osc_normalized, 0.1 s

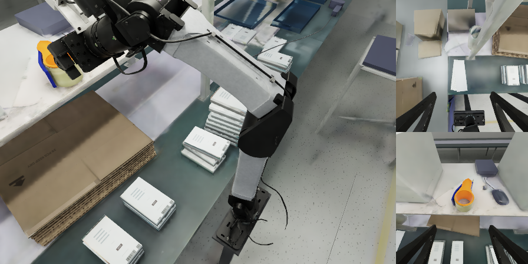R 407 -241 537, 85 1 -53, 1 -100 -1, 93. L 275 357 422, 50 -2 -87, -2 -100 1, 94. Camera -44 -4 834, 35 -53 -77, -82 -57 1

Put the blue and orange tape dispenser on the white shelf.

[0.000, 0.000, 0.000, -0.001, 0.005, -0.001, -1.00, 0.000, 0.000, 0.000, 0.000, 0.000, 0.000, -1.00]
